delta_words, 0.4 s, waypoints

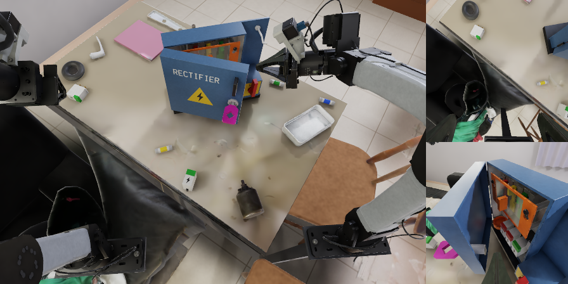R 130 475 464, -94 30 18, 20 3 98, 0. L -325 389 305, -5 89 46, 100 1 8, 92. Camera 693, 2 88 47, 100 -2 0

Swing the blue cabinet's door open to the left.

R left 28 up 6 near 6 tipaway 2 ccw 4 tipleft 2 L right 0 tipaway 0
